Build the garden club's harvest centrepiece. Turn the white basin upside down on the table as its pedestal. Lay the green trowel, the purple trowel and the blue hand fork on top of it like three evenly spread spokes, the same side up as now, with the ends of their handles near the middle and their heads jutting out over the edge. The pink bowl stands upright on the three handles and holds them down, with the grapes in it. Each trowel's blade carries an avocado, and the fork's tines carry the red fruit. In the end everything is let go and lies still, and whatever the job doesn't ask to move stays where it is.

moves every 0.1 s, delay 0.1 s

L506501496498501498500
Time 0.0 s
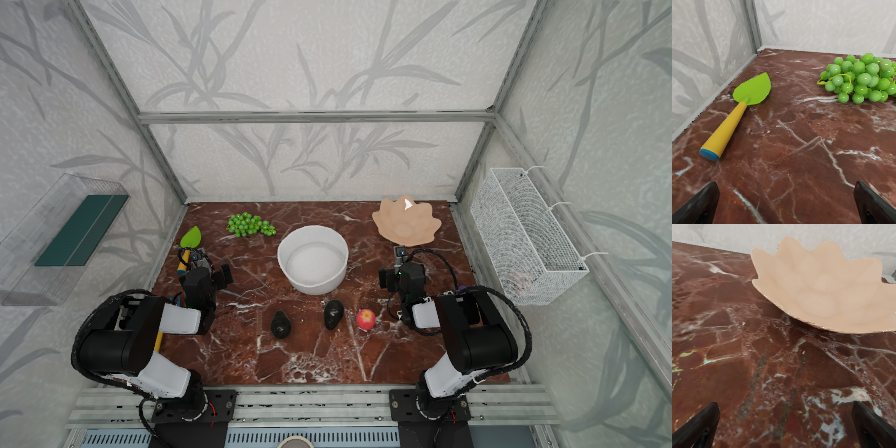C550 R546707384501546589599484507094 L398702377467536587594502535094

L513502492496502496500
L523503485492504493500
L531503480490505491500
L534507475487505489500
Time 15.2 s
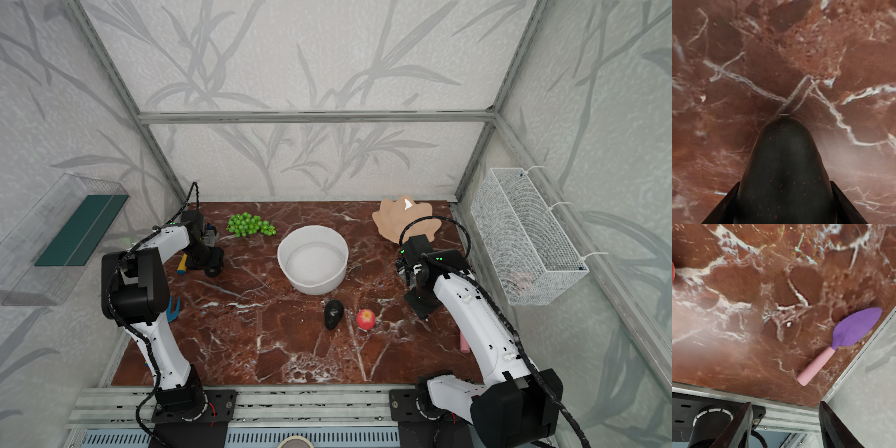C550 R555686334523597513582474551047 L397714383500598518600499504057

hold
hold
hold
hold
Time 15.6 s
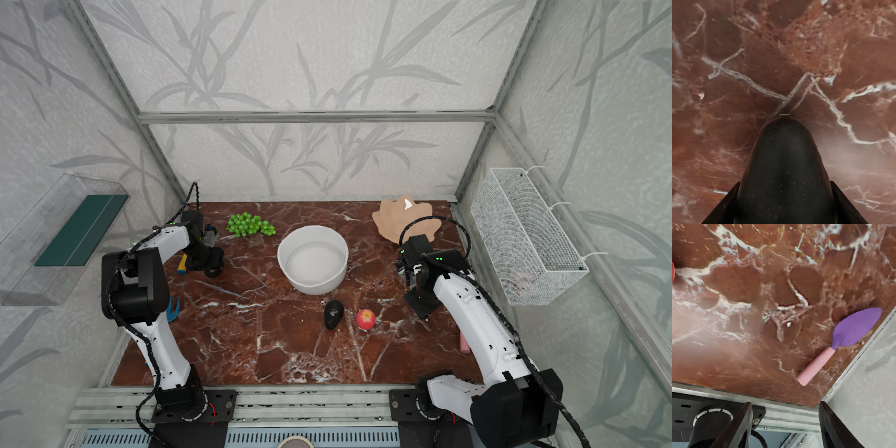C550 R555686334523597513582474551047 L397714382500598518600499504057

hold
L500499501500501500530
L500499501500501500530
L500499501500501500519
hold
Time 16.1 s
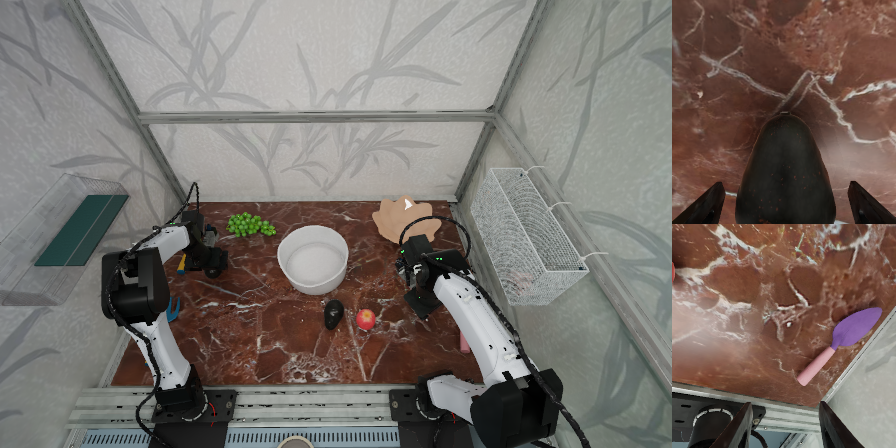C550 R555686334523597513582474551047 L397714382500599517600499504086

L500499502
L500498502
R493500502500498500500 L500498502
R486501505500496500500
R475501508500493500500
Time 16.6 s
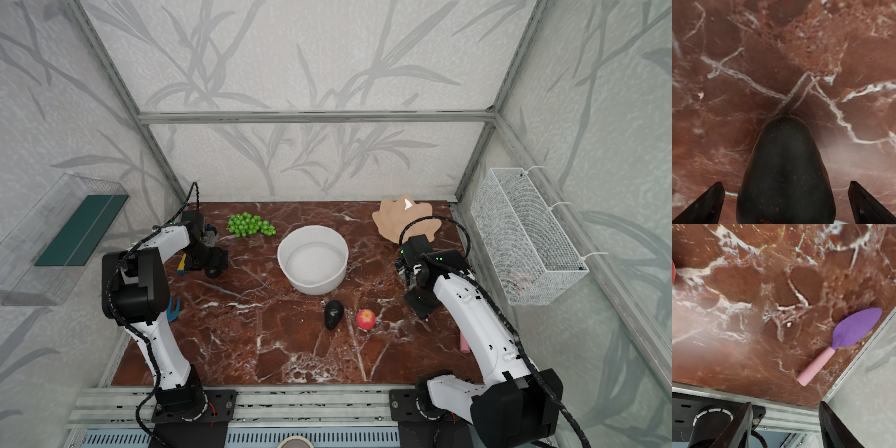C550 R555686334522597513582474552047 L397714382500598517600499504086

R467501512499492500500
R462500515500491500500
R460497519502491501500
R459496519503492502500
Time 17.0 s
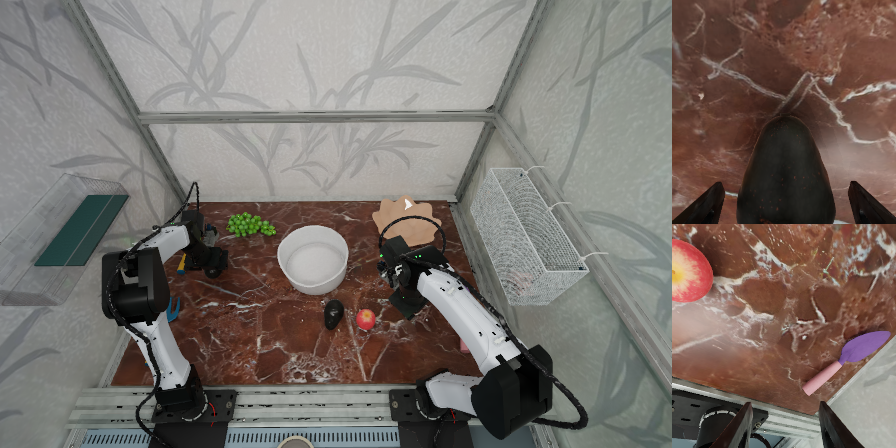C550 R545688335522597512574475562047 L397714382500598517600499504086

R459496519503492502500
R457497519503492502500 L500494500
R456497519503491502500 L500488500
R456498518503491502500 L498475500502499500500
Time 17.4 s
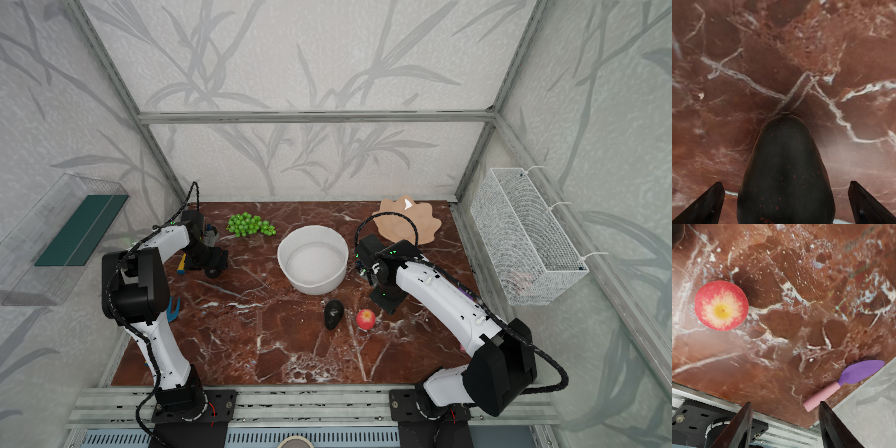C550 R532689338520597515566475571047 L397713383500599517600499503086

R456498518503491502500 L498465500503499501500
R456498517503491502500 L492457503507499501493
R455498518503490502500 L487450508511499502493
R455498517502490502500 L479455516514499503484
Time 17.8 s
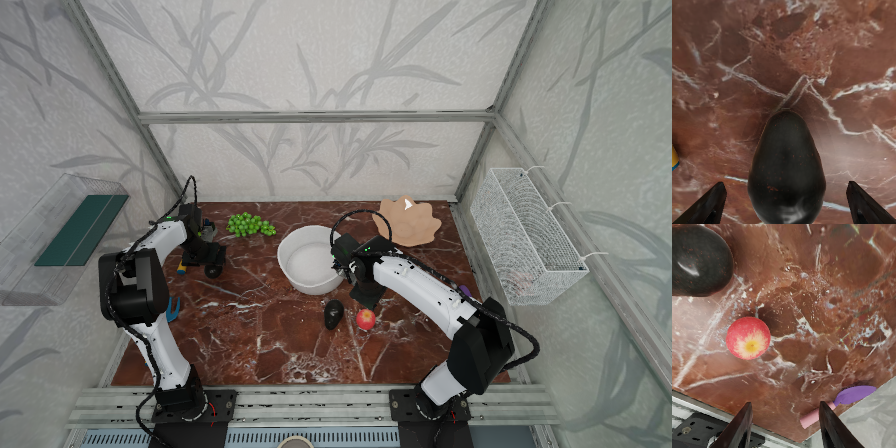C550 R520689342518597518558475578047 L397707384500598518600499503082

R455498517502490502500 L472463521514497504488
R455499517502489502500 L467480524513496505483
R454500516502488502500 L466490527514496506489
R454501515502487501500 L464503526517495507488
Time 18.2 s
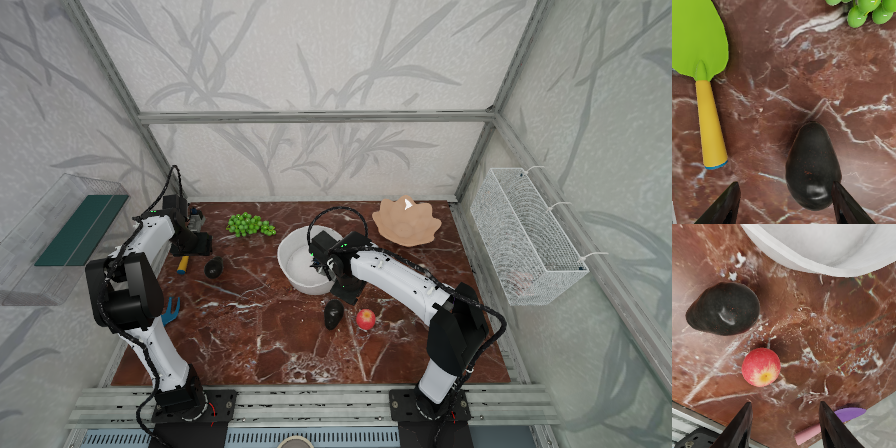C550 R507690346515597520550475583047 L389698389497596529600502506061

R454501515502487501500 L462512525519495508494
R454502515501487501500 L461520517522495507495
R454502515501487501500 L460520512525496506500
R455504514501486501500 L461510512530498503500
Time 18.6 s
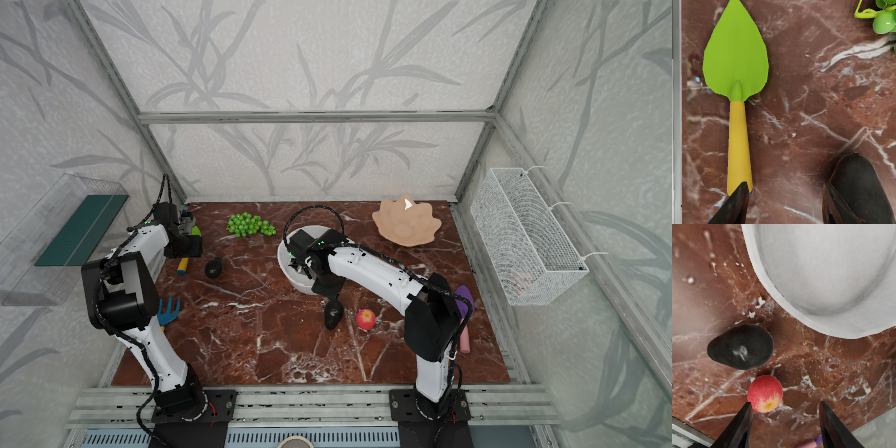C550 R493691349512597523539475588047 L380706391491591540599505512051

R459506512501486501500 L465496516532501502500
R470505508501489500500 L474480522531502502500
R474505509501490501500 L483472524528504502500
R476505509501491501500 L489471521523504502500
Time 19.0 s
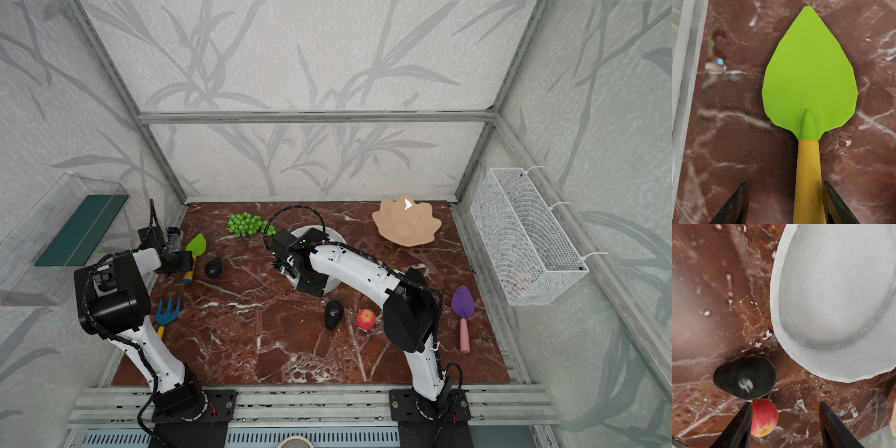C550 R483693352509597524529474592047 L369715389491584554599501516051

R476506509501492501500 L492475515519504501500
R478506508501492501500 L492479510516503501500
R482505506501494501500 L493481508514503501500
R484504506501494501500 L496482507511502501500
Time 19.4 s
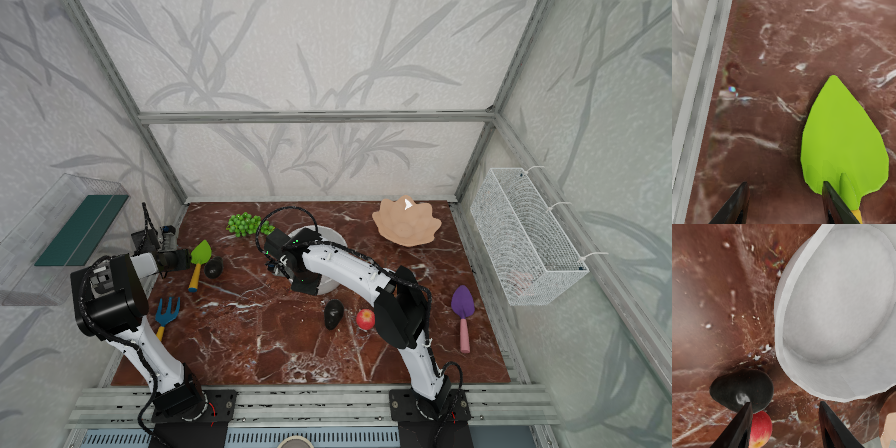C550 R479695354508597524522474594047 L367713392493577564599498513051

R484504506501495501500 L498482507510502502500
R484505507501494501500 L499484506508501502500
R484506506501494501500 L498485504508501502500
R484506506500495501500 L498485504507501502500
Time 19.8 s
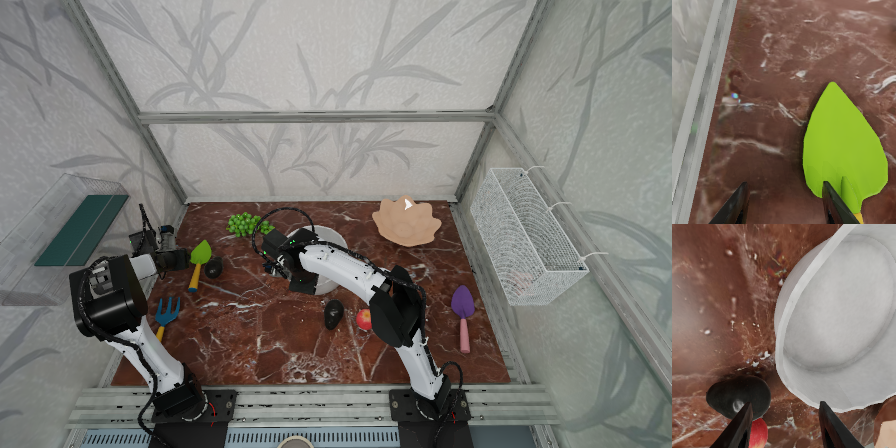C550 R477696355507597525519474595047 L367712393494575566599497512051

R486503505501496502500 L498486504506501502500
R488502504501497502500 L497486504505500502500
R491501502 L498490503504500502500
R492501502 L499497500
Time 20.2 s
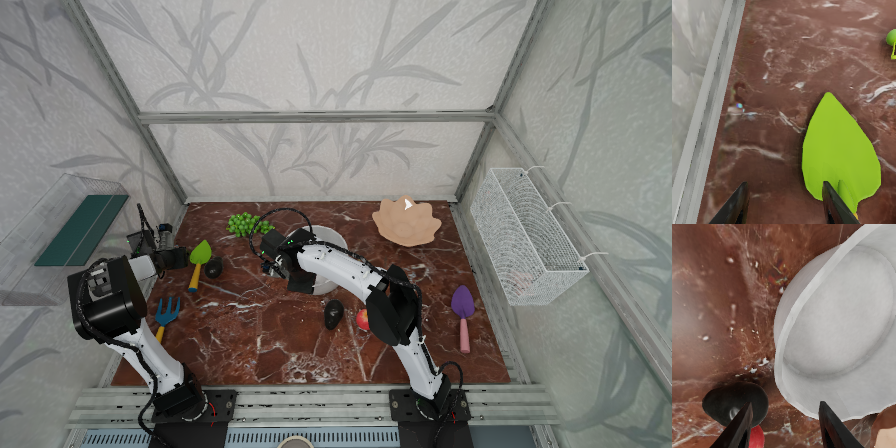C550 R476697356506597525517474595047 L367709394494571570599498511051

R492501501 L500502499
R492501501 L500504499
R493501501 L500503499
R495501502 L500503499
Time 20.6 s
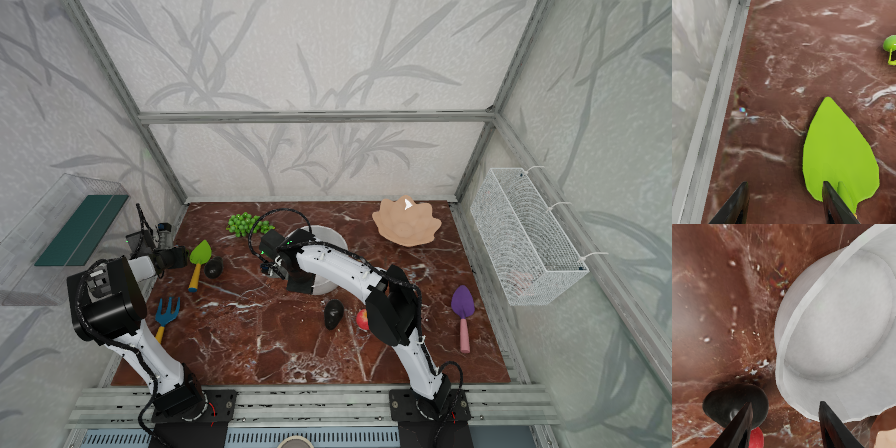C550 R475697355506597525516474595047 L367708394493570571599498511051

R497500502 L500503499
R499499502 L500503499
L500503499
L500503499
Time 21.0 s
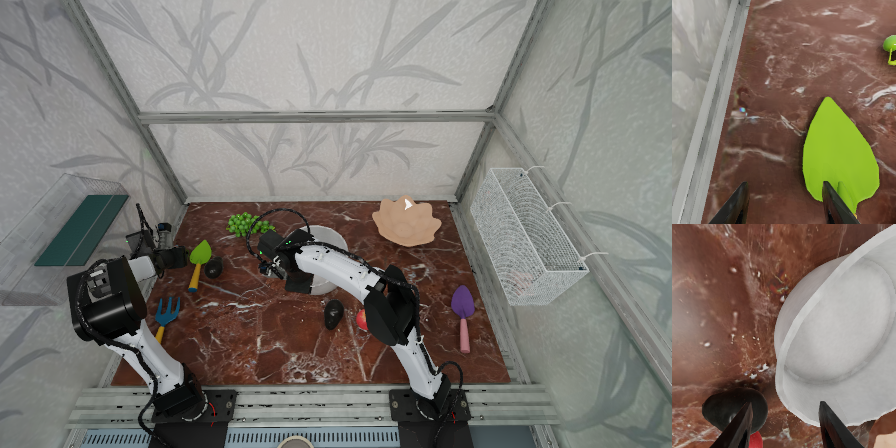C550 R473697356505597526515474595047 L367708394493570571599498511051

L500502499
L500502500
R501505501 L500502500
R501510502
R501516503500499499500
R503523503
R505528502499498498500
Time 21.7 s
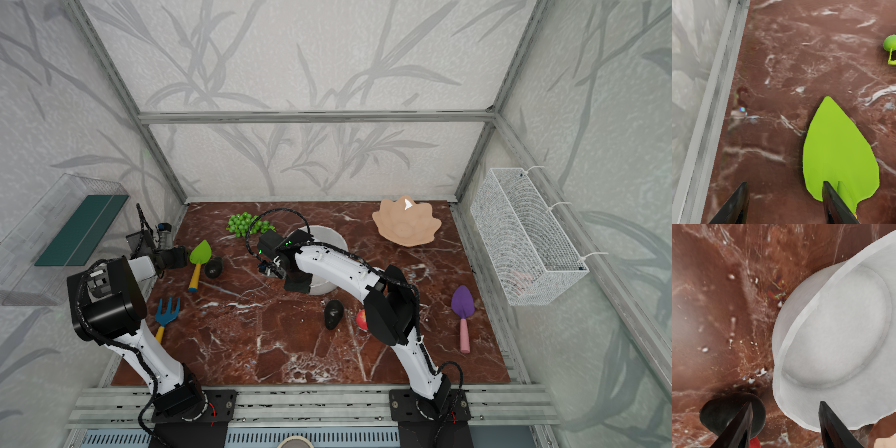C550 R472698357503596527515473595047 L367708394493570571599498511051

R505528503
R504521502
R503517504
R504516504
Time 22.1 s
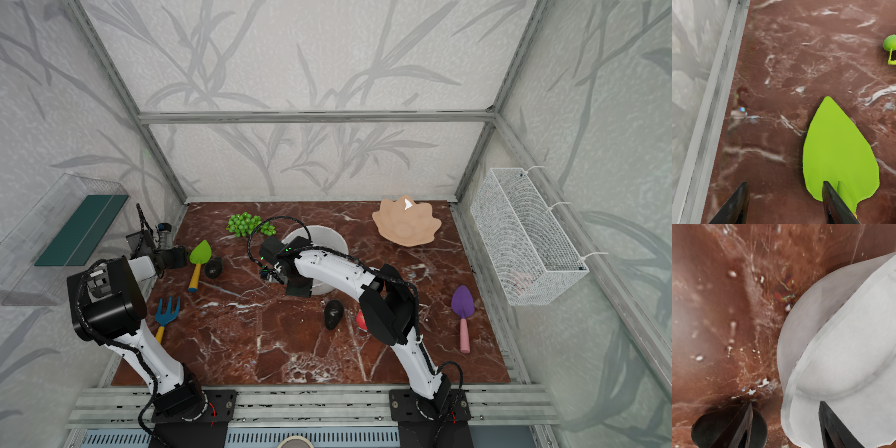C550 R472705356504596526512473596047 L367708394493570571599498511051

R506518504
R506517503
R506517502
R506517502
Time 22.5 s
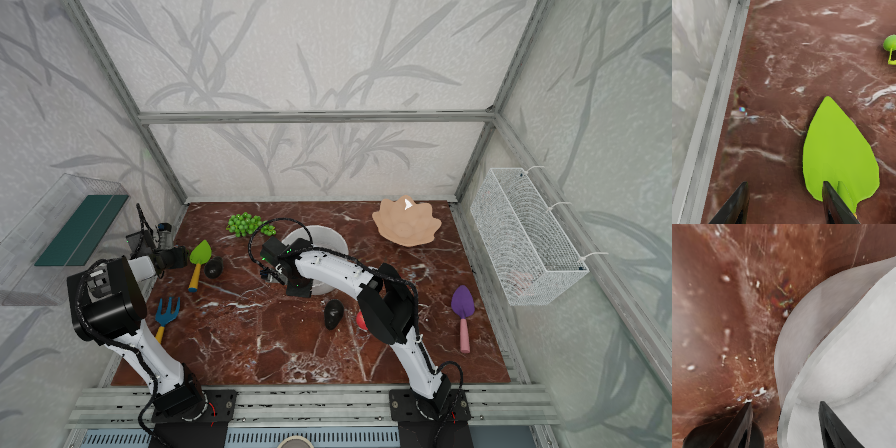C550 R472707358503596527512473595047 L367708394493570571599498511051

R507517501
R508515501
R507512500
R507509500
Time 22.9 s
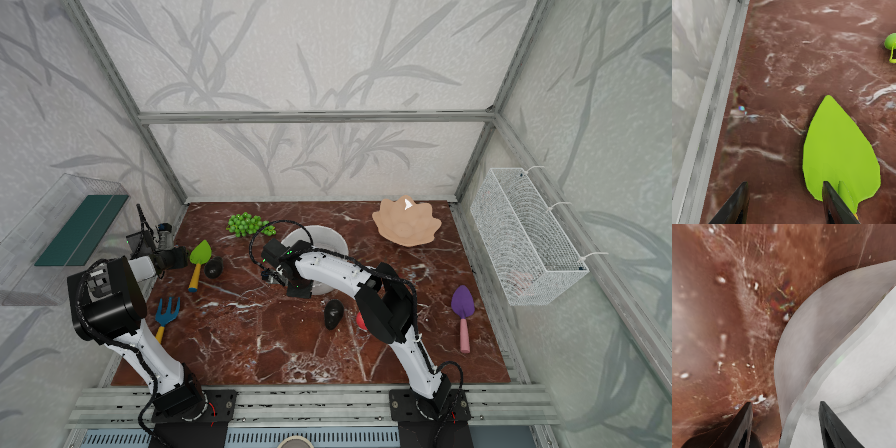C550 R472710358503596527512473595047 L367709394493570571599498511051

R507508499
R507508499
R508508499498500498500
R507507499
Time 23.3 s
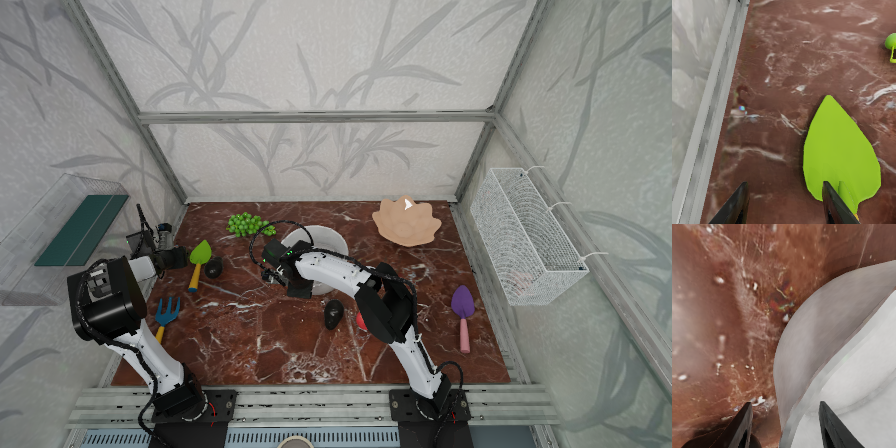C550 R472711358503596527512473596047 L367709394493570571599498512051

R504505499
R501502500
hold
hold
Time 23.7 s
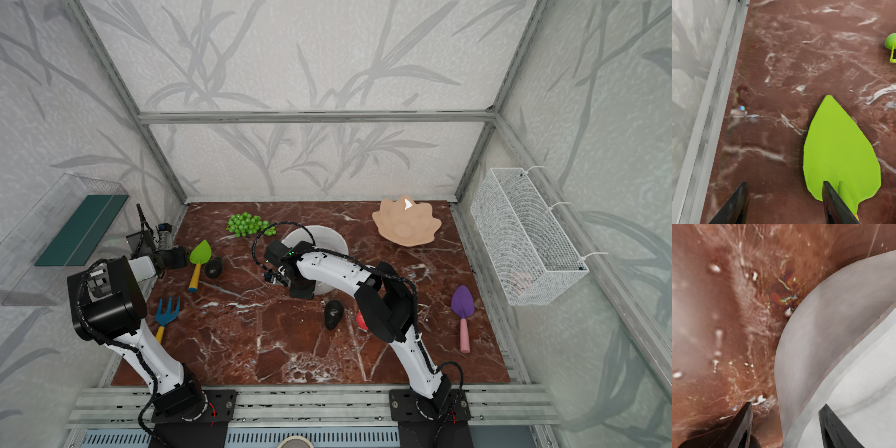C550 R474712358504597526512474596047 L367709394493570571599498512051

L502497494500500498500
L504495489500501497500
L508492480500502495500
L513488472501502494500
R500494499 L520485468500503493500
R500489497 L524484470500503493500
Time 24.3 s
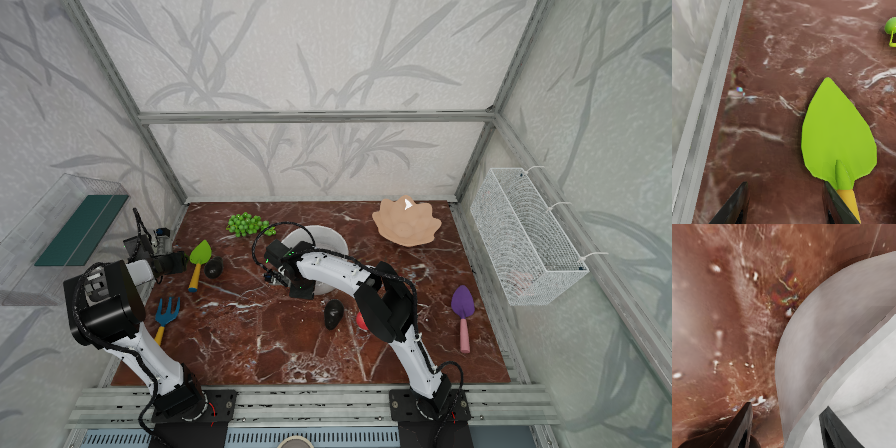C550 R474712358504597526512474596047 L368709388495572569599495512051

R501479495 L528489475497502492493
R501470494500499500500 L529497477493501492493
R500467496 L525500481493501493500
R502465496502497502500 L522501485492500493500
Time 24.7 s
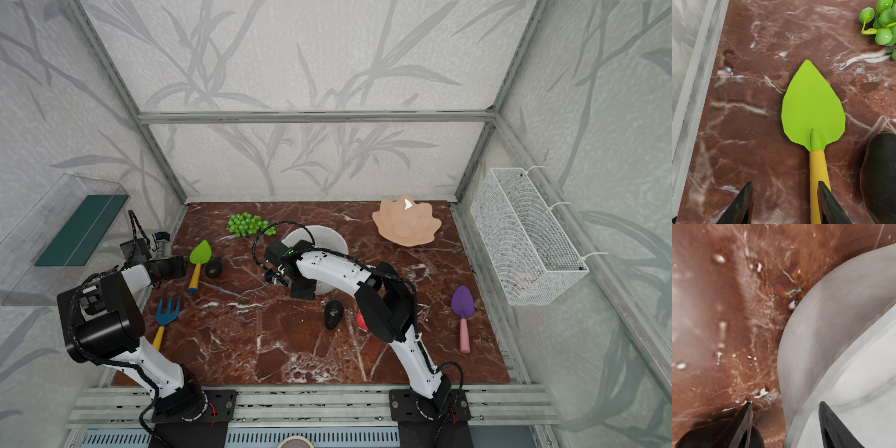C550 R475710358506597524511475596047 L373707381500575566599490511044

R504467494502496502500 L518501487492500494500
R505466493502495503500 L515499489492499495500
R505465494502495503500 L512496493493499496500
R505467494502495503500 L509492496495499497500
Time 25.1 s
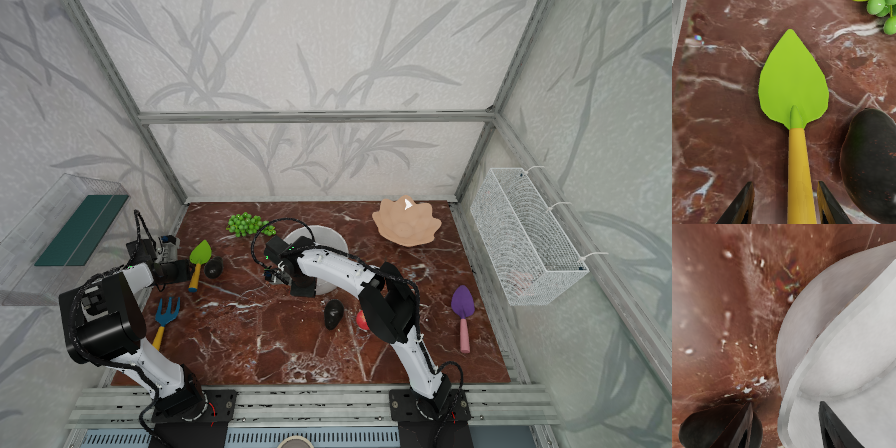C550 R476706357506597524508476597047 L378709378505581559598486511044

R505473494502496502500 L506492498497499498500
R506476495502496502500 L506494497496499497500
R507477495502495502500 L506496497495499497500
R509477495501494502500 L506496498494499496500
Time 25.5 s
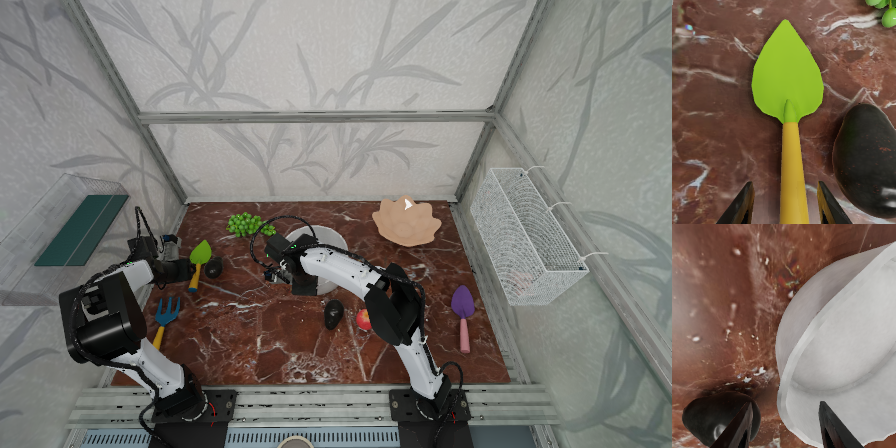C550 R477703356504597524504475597047 L379708377506583555598485512044

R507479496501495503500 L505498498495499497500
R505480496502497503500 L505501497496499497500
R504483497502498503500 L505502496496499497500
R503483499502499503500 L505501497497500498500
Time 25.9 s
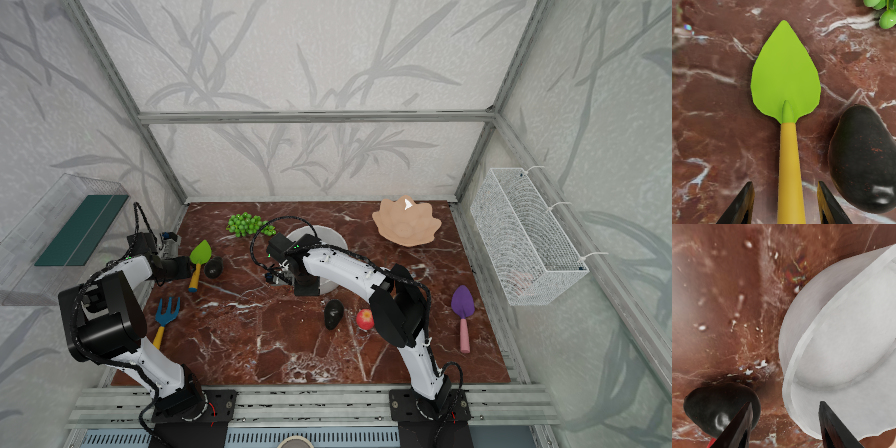C550 R478702354504597524500476597047 L379707377507585553598484513044

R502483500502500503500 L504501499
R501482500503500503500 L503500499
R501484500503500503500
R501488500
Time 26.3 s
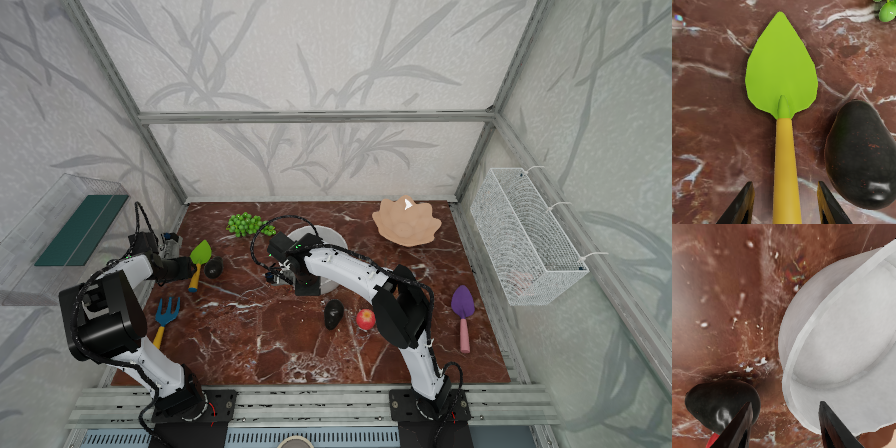C550 R478699354502597525499475597047 L380707377508586551598483513044

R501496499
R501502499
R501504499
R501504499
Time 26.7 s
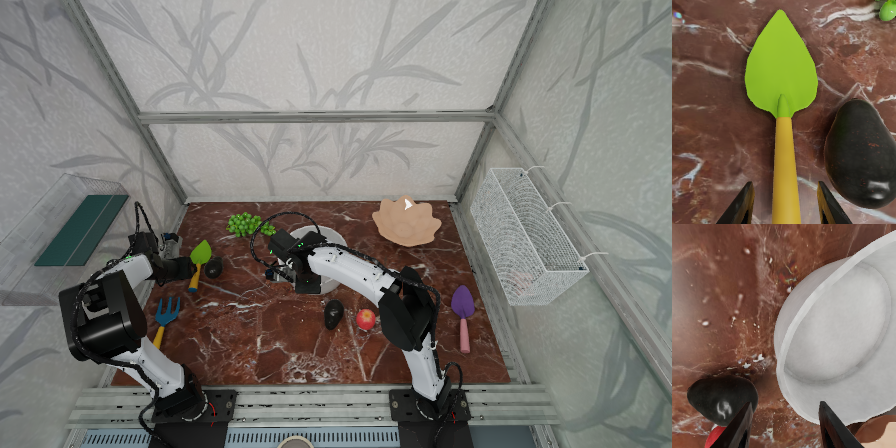C550 R478697354500596527500473596047 L380707377508586551598483514044

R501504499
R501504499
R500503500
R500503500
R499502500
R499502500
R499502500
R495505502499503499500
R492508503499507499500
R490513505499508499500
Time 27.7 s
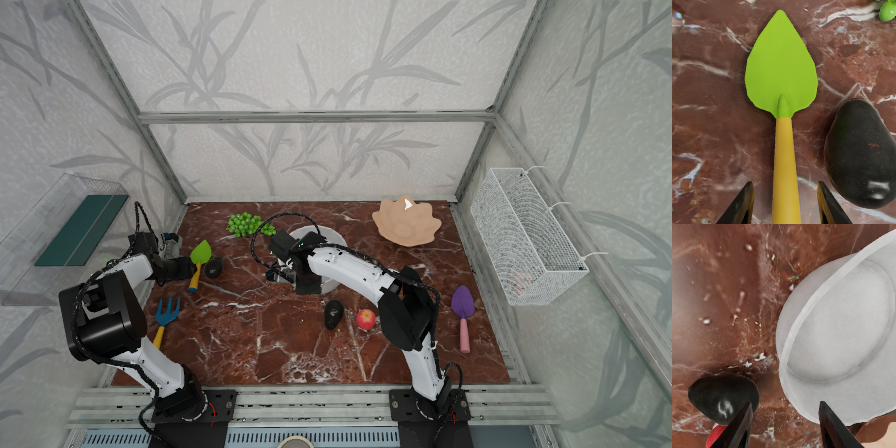C550 R478698354501597526500474597047 L380707377508586551598483514044

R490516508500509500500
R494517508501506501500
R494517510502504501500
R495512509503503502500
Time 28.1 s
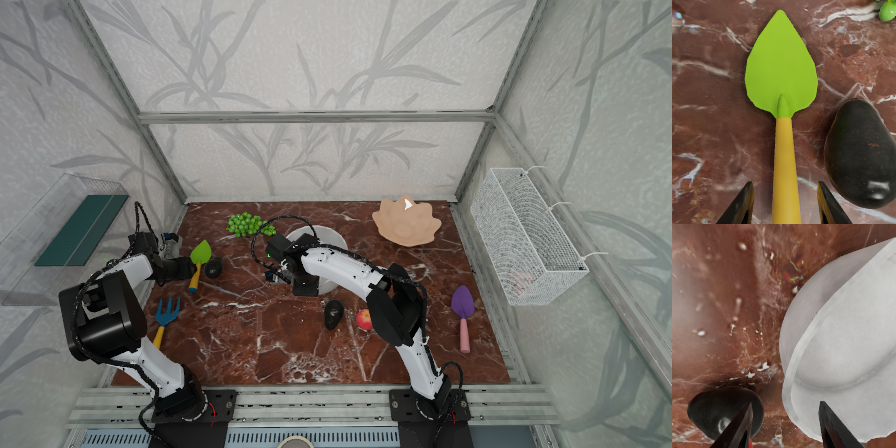C550 R477703355504597523505476597047 L380707377508586551598483514044

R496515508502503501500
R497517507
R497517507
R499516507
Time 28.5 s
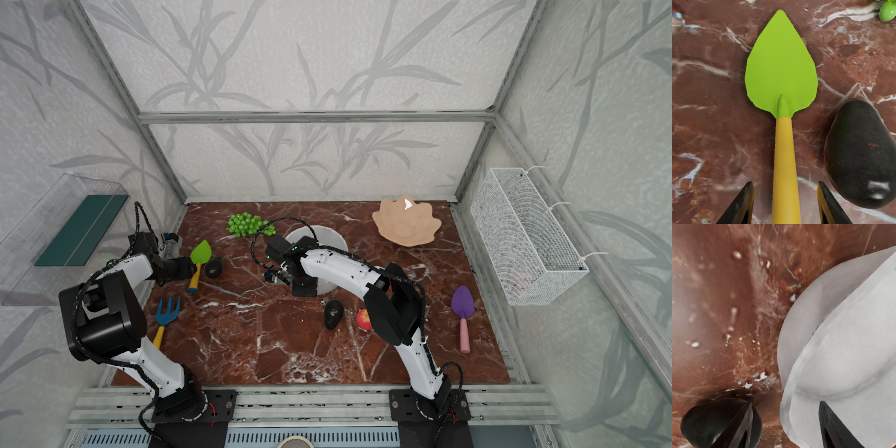C550 R476706356503597524506476597047 L380707377508586551598483514044

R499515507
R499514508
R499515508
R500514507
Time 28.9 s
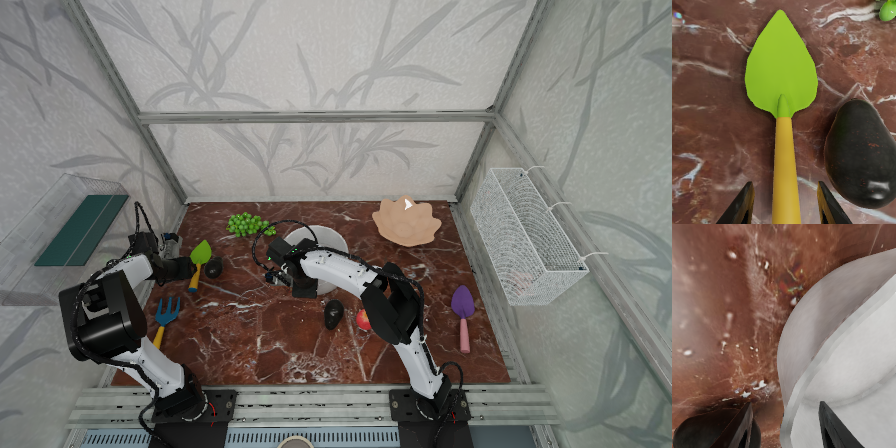C550 R476709357503597525506475597047 L380707377508586551598483514044

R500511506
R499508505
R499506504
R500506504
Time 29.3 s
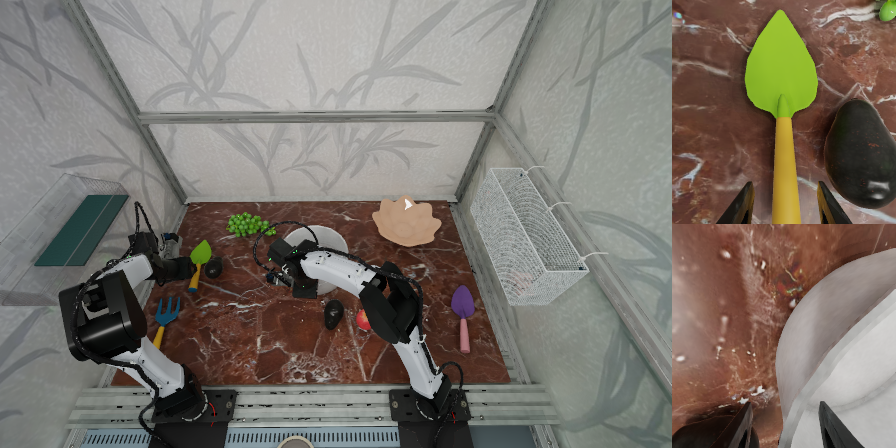C550 R476710358503597525507475597047 L380707377508586551598483514044

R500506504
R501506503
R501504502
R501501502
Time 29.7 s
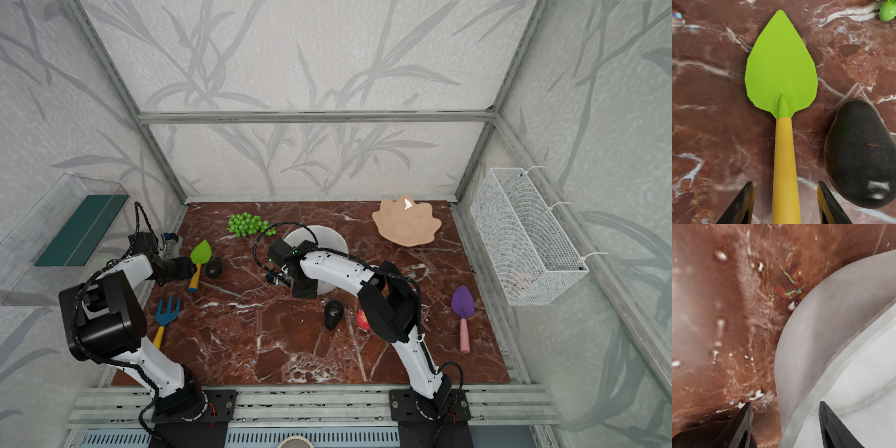C550 R476712358503597525507475597047 L380707377508586551598483514044

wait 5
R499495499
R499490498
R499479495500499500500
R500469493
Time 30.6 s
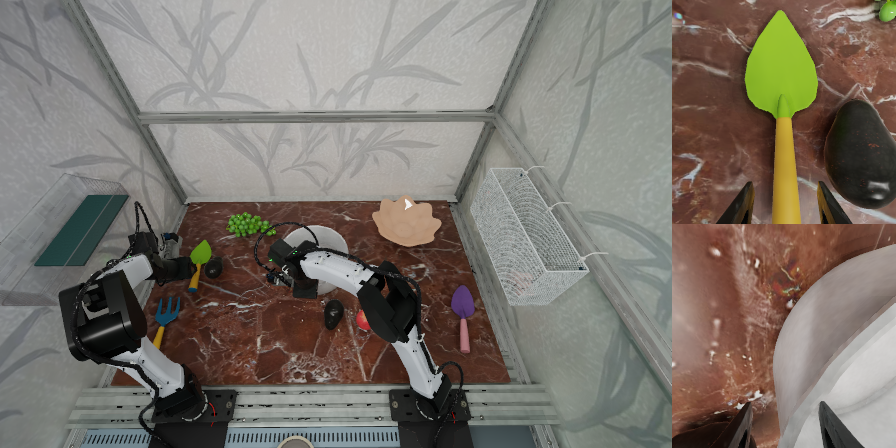C550 R476712358504597525508475596047 L380707377508586551598483514044

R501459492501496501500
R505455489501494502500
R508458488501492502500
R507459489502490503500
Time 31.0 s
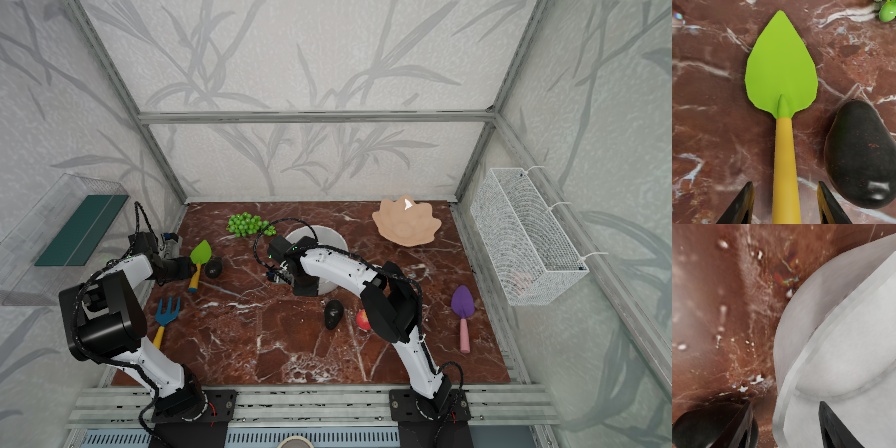C550 R478707357505597524507476597047 L380707377508586551598483514044

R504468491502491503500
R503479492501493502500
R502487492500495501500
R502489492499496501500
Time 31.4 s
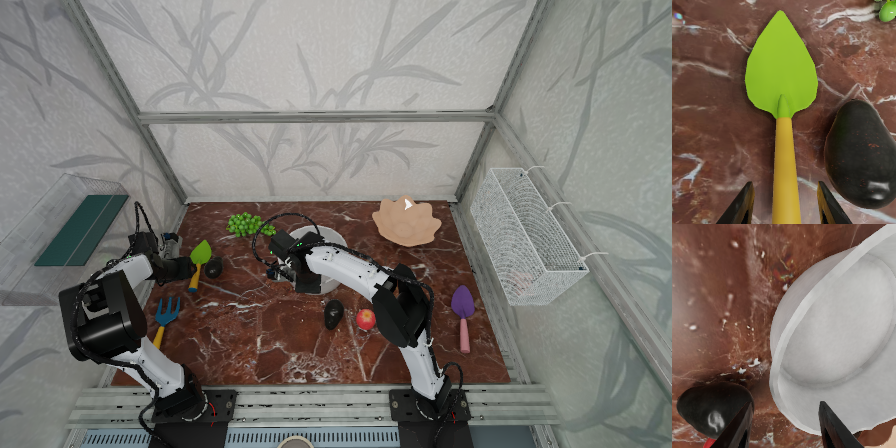C550 R479700357503596526502474596047 L380707377508586551598483513044

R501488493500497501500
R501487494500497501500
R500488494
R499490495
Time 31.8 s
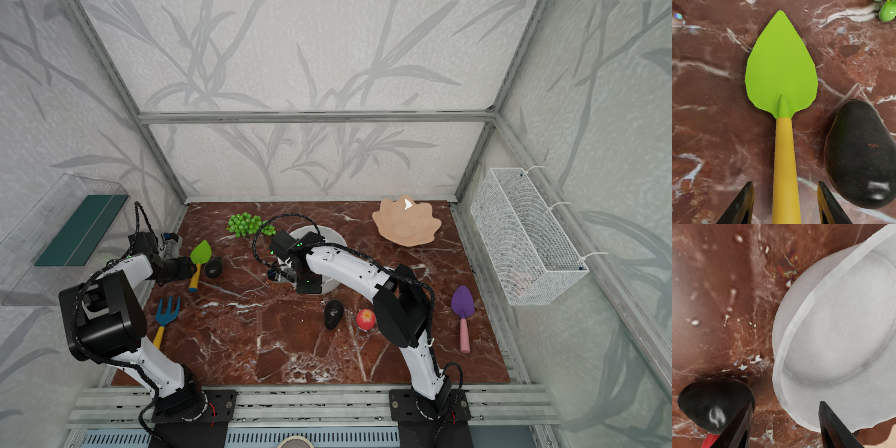C550 R479700356503597526500474597047 L380707377508586551598483513044

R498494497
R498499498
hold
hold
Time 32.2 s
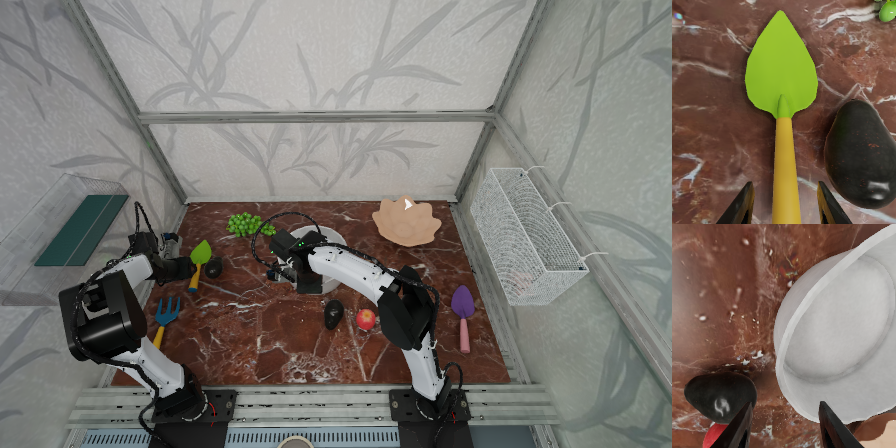C550 R479697355502596526499474596047 L380707377508586551598483513044

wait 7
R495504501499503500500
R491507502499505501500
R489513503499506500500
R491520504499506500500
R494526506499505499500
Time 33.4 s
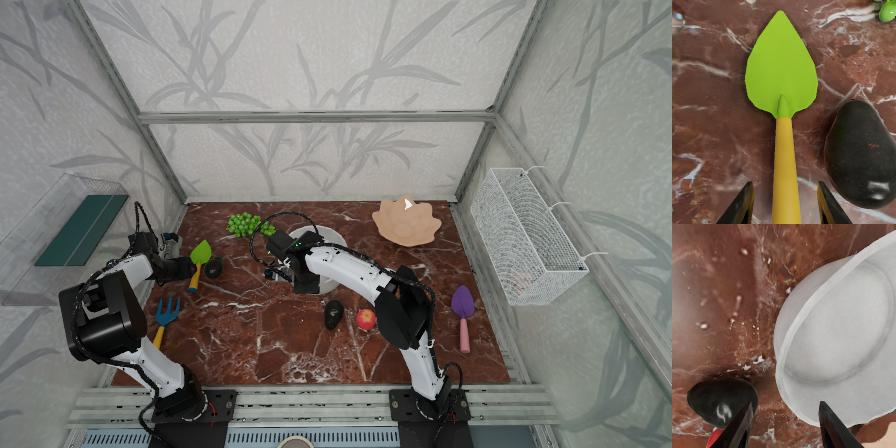C550 R477698355502597526502474597047 L380707377508586551598483513044

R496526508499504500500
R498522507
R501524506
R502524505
